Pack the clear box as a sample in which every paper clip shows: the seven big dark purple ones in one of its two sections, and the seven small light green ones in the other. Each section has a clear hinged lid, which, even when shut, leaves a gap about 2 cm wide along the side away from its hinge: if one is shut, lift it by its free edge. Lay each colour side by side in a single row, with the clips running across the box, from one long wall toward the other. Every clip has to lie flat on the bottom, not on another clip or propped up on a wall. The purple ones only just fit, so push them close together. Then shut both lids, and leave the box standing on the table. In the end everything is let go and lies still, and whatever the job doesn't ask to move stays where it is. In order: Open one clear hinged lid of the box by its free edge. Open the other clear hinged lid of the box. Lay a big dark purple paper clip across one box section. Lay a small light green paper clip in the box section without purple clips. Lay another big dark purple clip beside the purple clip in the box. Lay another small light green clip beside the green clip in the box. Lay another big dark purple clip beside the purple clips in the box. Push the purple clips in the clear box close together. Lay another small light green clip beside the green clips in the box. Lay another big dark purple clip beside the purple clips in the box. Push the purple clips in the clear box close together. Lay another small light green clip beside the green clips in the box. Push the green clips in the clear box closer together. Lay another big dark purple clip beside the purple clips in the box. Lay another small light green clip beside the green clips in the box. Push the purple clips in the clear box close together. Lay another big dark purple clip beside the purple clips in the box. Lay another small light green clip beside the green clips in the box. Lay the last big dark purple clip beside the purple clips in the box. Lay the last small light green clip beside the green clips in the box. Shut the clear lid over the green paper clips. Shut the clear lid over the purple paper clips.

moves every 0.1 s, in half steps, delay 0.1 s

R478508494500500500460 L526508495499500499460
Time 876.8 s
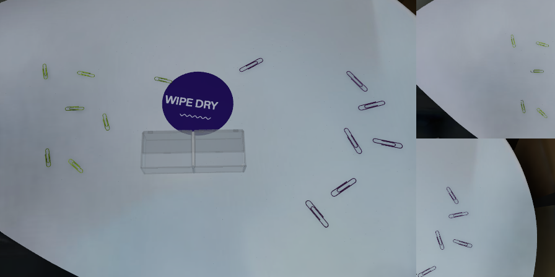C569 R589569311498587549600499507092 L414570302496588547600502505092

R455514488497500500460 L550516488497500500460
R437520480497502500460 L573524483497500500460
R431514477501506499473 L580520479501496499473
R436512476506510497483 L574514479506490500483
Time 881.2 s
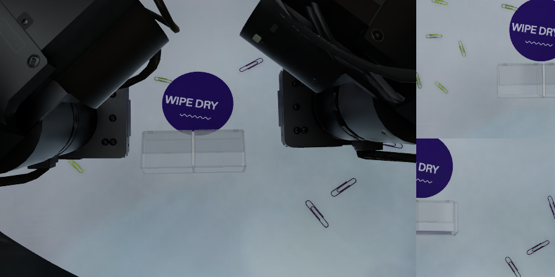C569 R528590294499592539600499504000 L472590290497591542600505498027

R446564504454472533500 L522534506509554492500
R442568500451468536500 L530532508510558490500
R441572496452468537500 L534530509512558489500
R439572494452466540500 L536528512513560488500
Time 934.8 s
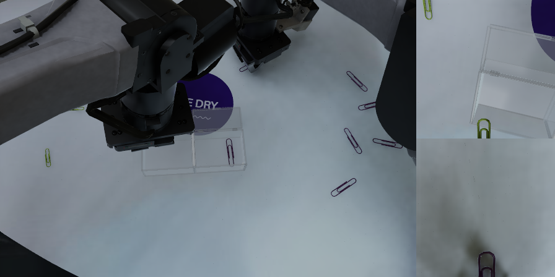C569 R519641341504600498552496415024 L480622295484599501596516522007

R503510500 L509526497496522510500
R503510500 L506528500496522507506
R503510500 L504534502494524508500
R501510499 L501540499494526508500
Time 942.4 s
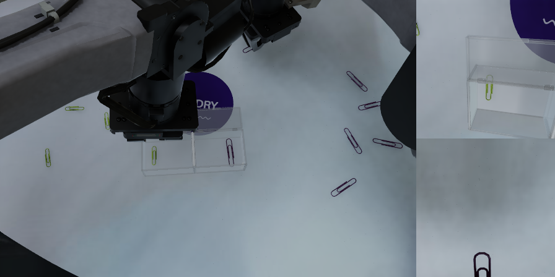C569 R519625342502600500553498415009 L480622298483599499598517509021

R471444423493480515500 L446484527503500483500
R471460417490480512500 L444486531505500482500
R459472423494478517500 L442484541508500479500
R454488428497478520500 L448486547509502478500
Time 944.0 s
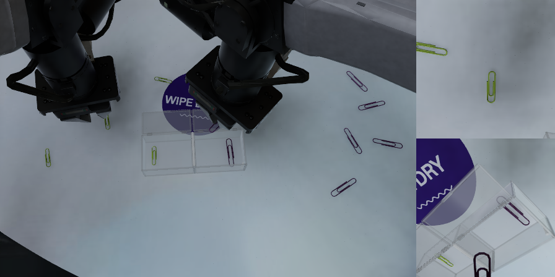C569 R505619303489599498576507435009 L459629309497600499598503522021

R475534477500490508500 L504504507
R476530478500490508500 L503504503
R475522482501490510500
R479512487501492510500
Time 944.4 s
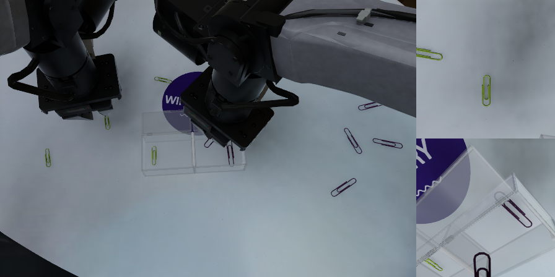C569 R503624299489599498578507438009 L459629310498600500598501522021

R482508490500490508500
R485508493501490507500
R486512491501486507500
R489516488500484506500
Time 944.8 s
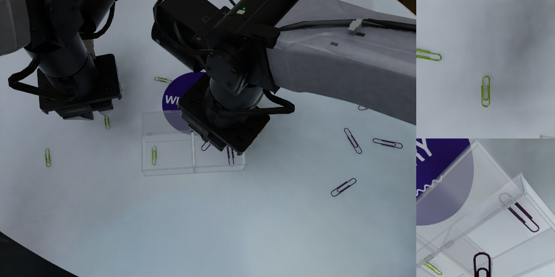C569 R502627299488599499579509439009 L460630310498600500598501522021

R488516490500484506500
R487512493500486506500
R488510490500488506500
R490506490498490504500
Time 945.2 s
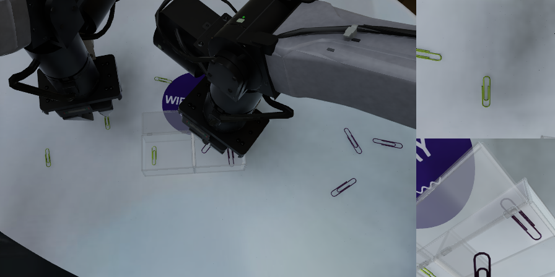C569 R502629299487599499581510442009 L459630310498600500598502522021

R490506490498490504500
R490502490498492504500
R490502490498492504500
R492502488497492503500
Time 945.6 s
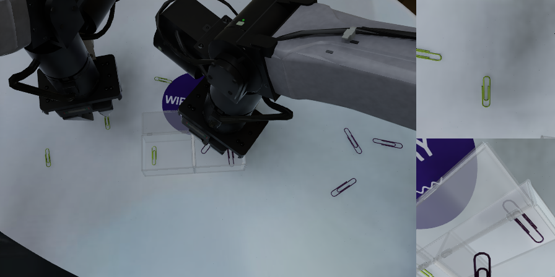C569 R502629299487599500582511443009 L459630310498600500598502522021

R493500493497494503500
R496500496
hold
hold
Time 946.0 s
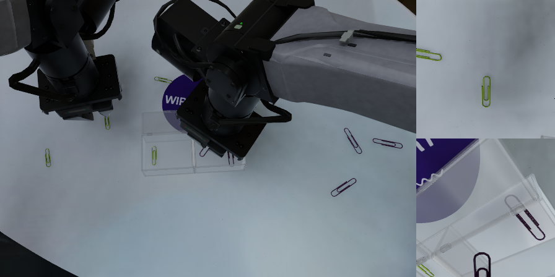C569 R501629298486599499583511446009 L459630310498600500598502522021

hold
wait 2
R499498493 L500512506
R499496484 L501526510
R499500487 L501542513
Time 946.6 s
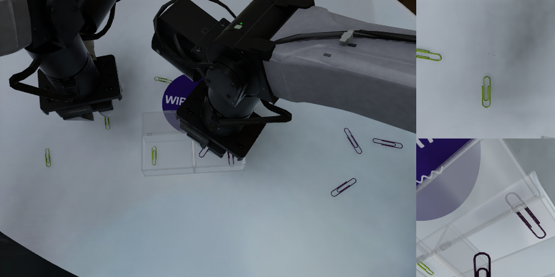C569 R501629298486599498583511446009 L459631310498600500598502522021

R500502492 L502550517
R501502501 L502544517
R503506506 L504538518507500499500
R504516504 L504530516507500499500
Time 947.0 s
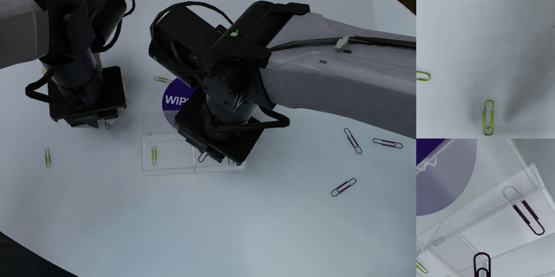C569 R500630296486599498584511447009 L459639310497600497597503522021

R504526504 L504528516507500499500
R503530503503492500500 L504518513507500499500
R498530504506478500500 L503510511
R498524504506480500500 L503508509
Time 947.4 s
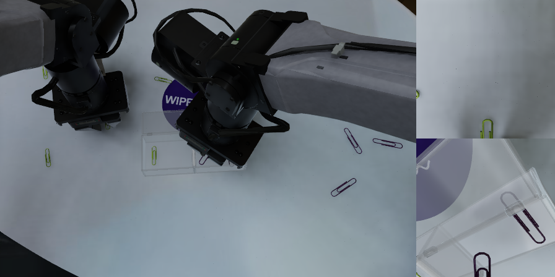C569 R501632296486599498585511449009 L459642310497600498597503522021

R497526503507472499500 L503510509
R499530501506464497500 L503510509
R500528500506470497500 L501508510
R499532499506464494500 L503510509
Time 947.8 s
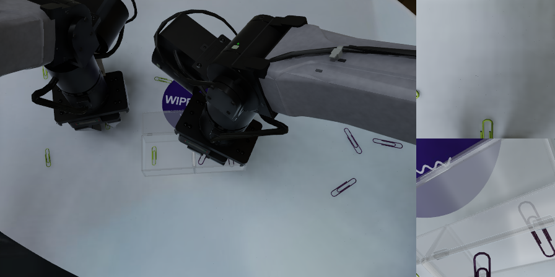C569 R500633297484599500591515461009 L459642310497600498597503522021

R500538497506458494500 L503508509
R502538496509452495500 L501510510
R502538496509448495500 L503510509
R503536497509446495500 L501510510
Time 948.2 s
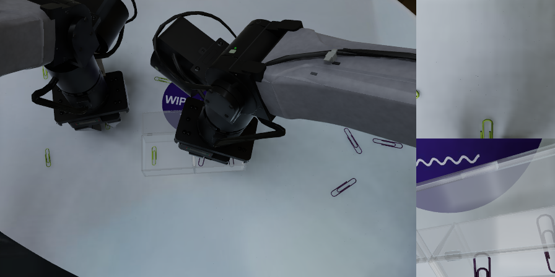C569 R499635297483599501597517480009 L459642310497600498597503522021

R503532497509446495500 L503510509
R504530499506460494500 L503510509
R506530497503476494500 L501508510
R506528497500488494500 L501508510
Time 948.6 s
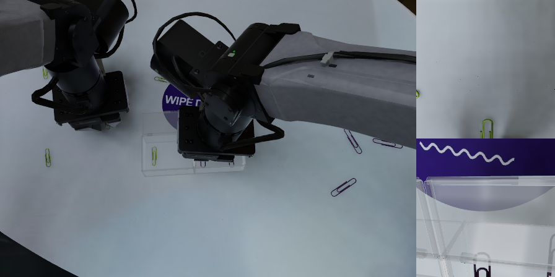C569 R499636296482598501598518503009 L459642310497600498597503522021

R506528497499494493500 L503510509
R504526499499496493500 L501510510
R504526499497498494500 L501508510
R504522499 L503510509
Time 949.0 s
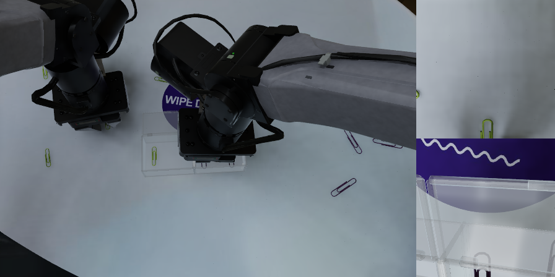C569 R499637296483599501598517507009 L459642310497600498597503522021

R501512499 L503510509
R501504499 L501508510
L503510509
L503510509
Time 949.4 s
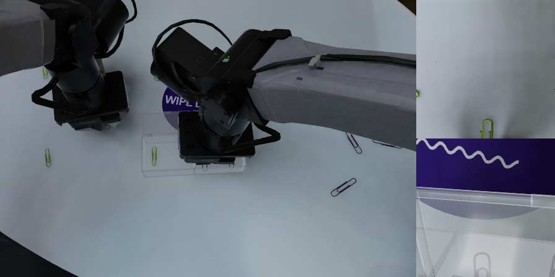C569 R500639296484599500598516507009 L459642310497600498597503522021

L501510510
L503510509
R500500500500500500506 L503508509
R500500500500500500506 L501510510
L501510510
L503510509
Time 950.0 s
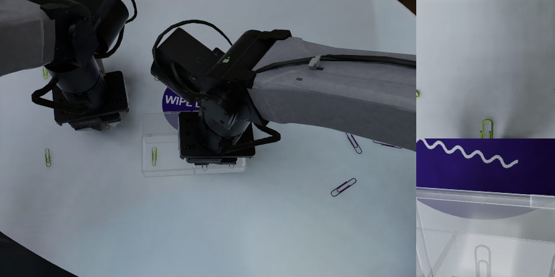C569 R500639296484599500598516507014 L459642310497600498597503522021

L503510509
L503510509
L503510509
L503510509
R503488500 L503508509504500499485
R506474500 L503508509504500499485
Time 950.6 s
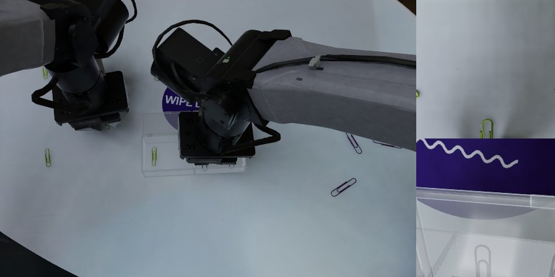C569 R500639296484599500598516507014 L460642310498600498597502522017

R508444500 L498506507504500502494
R510416502 L494506503
R510402504 L494506503
R510380507 L494492503
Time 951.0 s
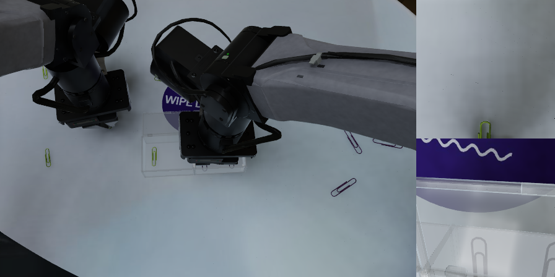C569 R500637296486599498599514507014 L460642311500600499597501522007

R515370505 L494478503503500503507
R517390500 L496478504
R536418494499514496510 L496448504
R553446489497528489510 L496418504
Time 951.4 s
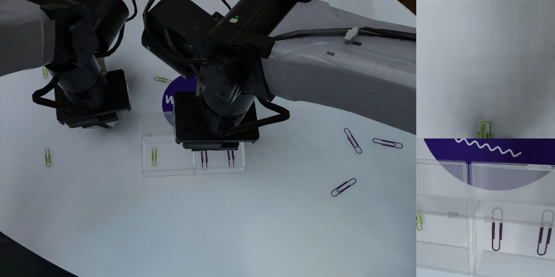C569 R499625296484599500598516508016 L460642311500600499597501522007

R550458491497528489506 L496414504
R561460494500532489500 L507394502506502497500
R574464493499534487500 L516386488504504493500
R588468491500538486500 L525376479503506489500
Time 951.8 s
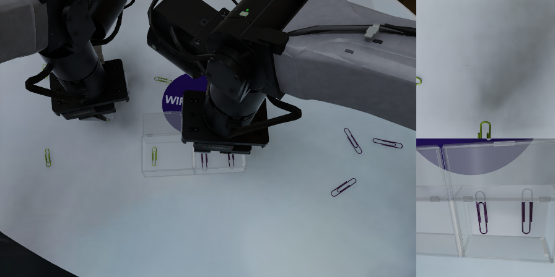C569 R503622294488599498599512499024 L461635312500600499597501522007

R576468496502534487500 L522392479503506489500
R584470492503538486500 L543418464503508486500
R592472489503542483500 L565446449500512483500
R591474491502538484500 L568458449500512483500
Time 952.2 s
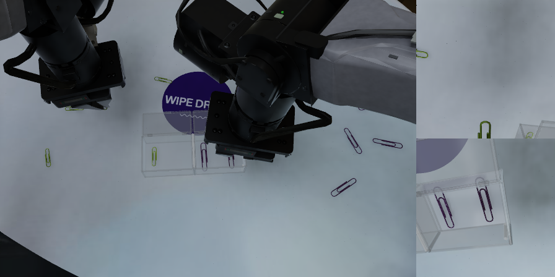C569 R512622292493600498599507485024 L464624311504600501598496521007

R595472492503542483500 L572466445500510480500
R599474491505544482500 L573468447502508479500
R594478488503540483500 L567468458505506479500
R597476485503542486500 L577466462508508482500
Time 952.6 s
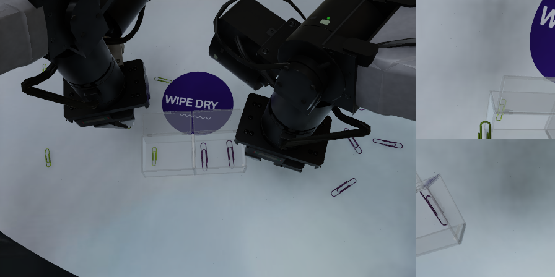C569 R523621290498600499595501468024 L474624302510599497598491515007

R601476484503546489500 L580466465510506485500
R592478487503542492500 L573468469510506488500
R595484484503544492500 L563492473510506490500
R594490482502544493500 L549512481510506490500
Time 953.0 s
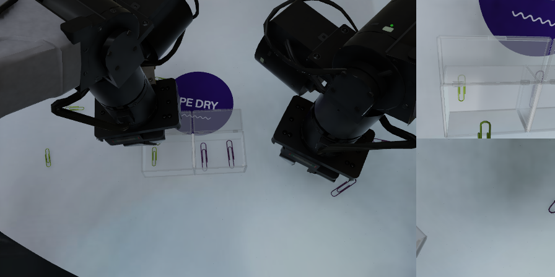C569 R534620288501600499587499451024 L484624296513599498599487511007

R588496482502540493500 L539520485509506492500
R570502489503538494500 L531516495509506492500
R554510493504534496500 L525508506510506490500
R544516497504534496500 L520508509510506493500
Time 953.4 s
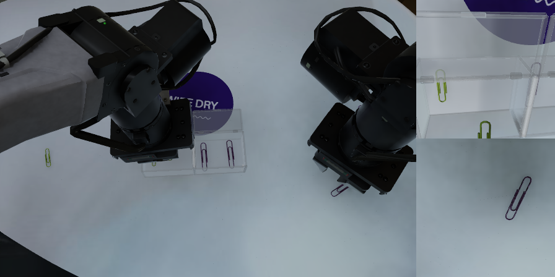C569 R545622285502600497578496437024 L488629293514599498599486508007

R537512504509530497500 L517506506509508495500
R525500509510524499500 L517502506507508496500
R518498513510524499500 L515498505506508497500
R514500514510526499500 L514496503504508496500
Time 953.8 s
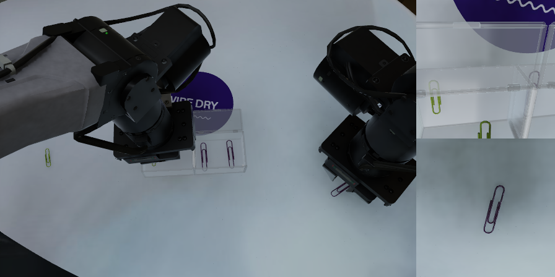C569 R549626284503600495571494429024 L488631294515599500598485508007

R514504512509528497500 L511494500503508497500
R515506510509530497500 L511492500504508499500
R515506510509530497500 L511492500503508497500
R515504510509526497500 L511492500503506497500
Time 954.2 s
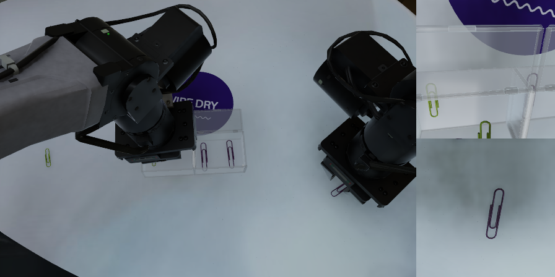C569 R549629284503600496564495423024 L489631294516599500599484507007

R515498510507520496500 L508492503
R514492512507514496500 L506494503
R515490510506510497500 L506494503
R515490510506510497500 L506494503
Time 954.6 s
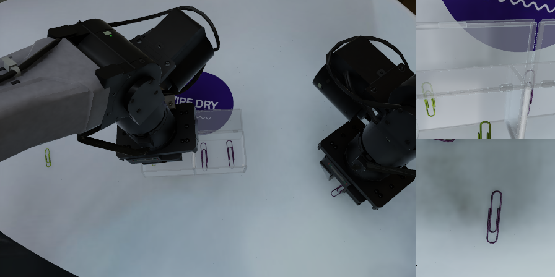C569 R549630284502600496559496420024 L489631293516599500599484505007

R515490510506508497500 L506494503
R513490507506506497500 L503494503
R508490503504504499500 L503494503
R506492500 L503494503
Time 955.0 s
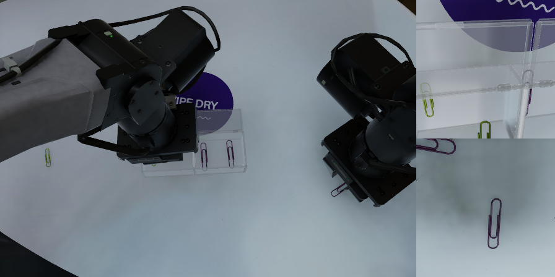C569 R550629285503600498557496418024 L490631293516599500599484504007

R504496499 L503494503
R503500497 L503494503
R502500496 L503494503
R502500496 L503496503
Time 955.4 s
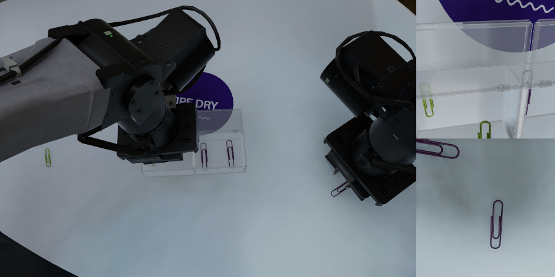C569 R550629286503600499556498417024 L490631294516599501599484504007

R502500496 L501496501
R502500496
R502500496
R502500496
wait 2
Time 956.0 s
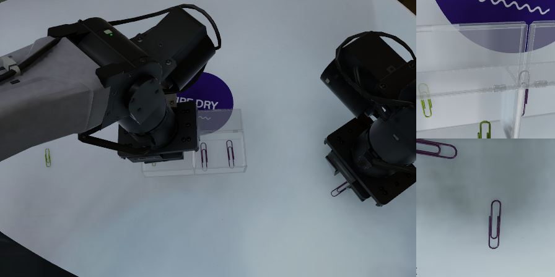C569 R550629285503600499556497417024 L490631294517599501599483504007

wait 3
R508514503 L503506503
R517526503500502500500 L507512504
R521542505 L508524503
R514548509 L510532502
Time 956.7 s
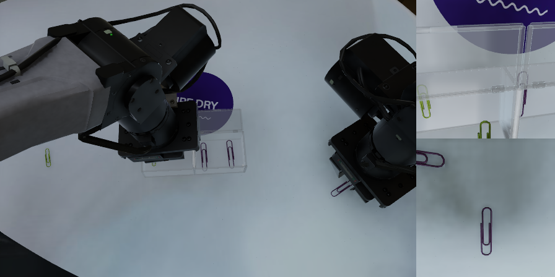C569 R553631284505600497554495416024 L490631294517599501598483504007

R502540517506496503500 L508536500
R497538520507496504500 L503546494
R492536518507496504500 L500552492494498506500
R493534515506496503500 L496550487494498506500
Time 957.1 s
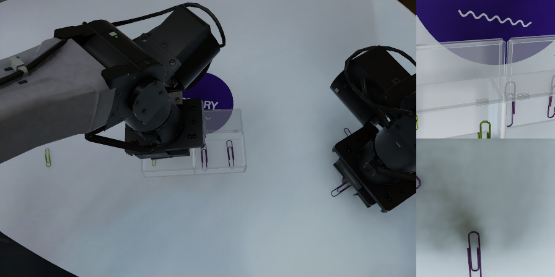C569 R555635284505600496553494415024 L493632296520598504598480503007

R493532515506496503500 L492550486493498507500
R493530515506496503500 L489548486493498507500
R494530511506496503500 L489548486493498507500
R494528511504496502500 L488548484491498508500
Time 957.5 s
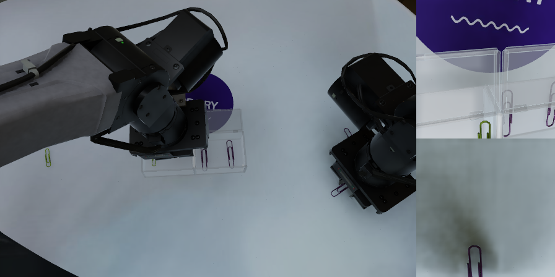C569 R555639284505600496553495415024 L494633297520598505598479503007

R494522511504496502500 L486552483491498508500
R493516513504496502500 L485554481493498510500
R494514511504496502500 L485554481491498511500
R496512510 L482554481491498511500
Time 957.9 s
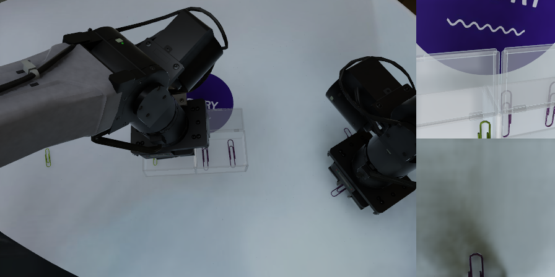C569 R555640285504600497553495415024 L494633297521598505598478503007

R496512510 L482554481491500511500
R497514508 L481554480491500511500
R497512508 L481554480491500511500
R498508504 L481552480491500511500
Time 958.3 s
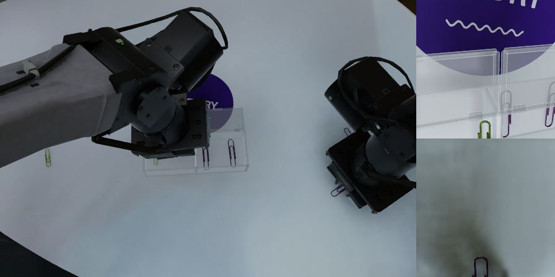C569 R555641285504600497554496416024 L494633297522597506598478503007

R498508504 L482552481490500512500
R498508504 L481552480490500512500
R498508504 L481552480490500512500
R498508504 L481552480490500512500
R498508504 L481552480490500512500
R498508504 L482552481490500512500
R498508504 L482552481490500512500
R498508504 L481552480490500512500
R498508504 L482552481491500511500
R500500500 L500500500500500500500
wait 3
L487494493496500504500
L469476479493500510500
L458466474488498514500
L460466475490498512500
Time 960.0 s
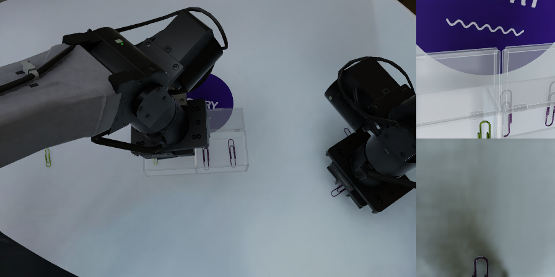C569 R555641285504600497554496416024 L494633296521598504598479504007

L471466484494500508500
L480470491
L485474495
L486476497
